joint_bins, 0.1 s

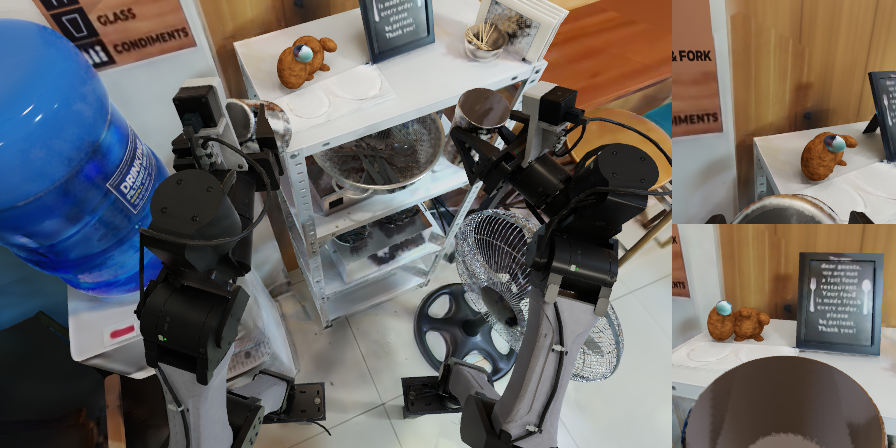R joints -21 66 101 -29 -54 4, 290 -158 65, 83 55 7, 55 -83 0, 63. L joints -20 74 133 -55 -19 -2, 262 158 129, 100 -1 7, -1 -100 4, 63. Camera -83 47 458, 50 0 -87, -5 -100 -2

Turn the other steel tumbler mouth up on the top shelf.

128 128 128 128 128 128 60 127 126 128 125 127 128 145
